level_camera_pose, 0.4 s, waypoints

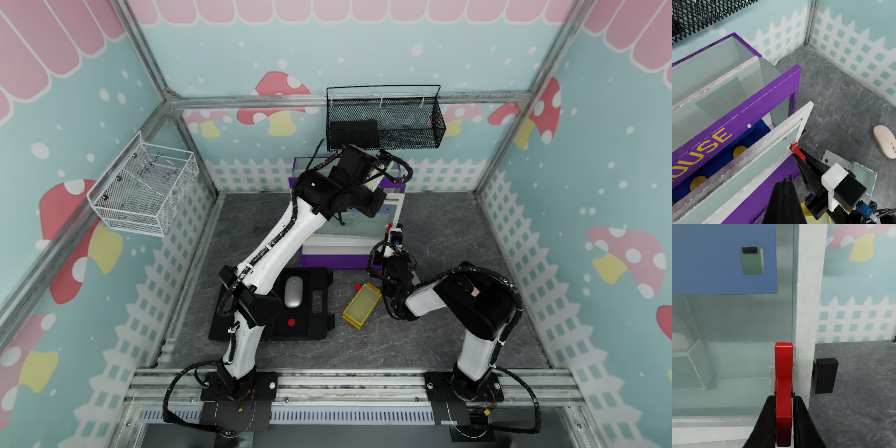R 167 727 522, 7 0 100, 100 2 -7, 9. L 102 529 508, 54 63 56, 72 0 -69, 0. Camera 881, 0 78 62, 100 1 0
R542682381507500600600502493009 L526632377554563556572500431000

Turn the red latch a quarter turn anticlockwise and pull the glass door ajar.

R541681364522500597597500478003 L526632377553564556572500431000
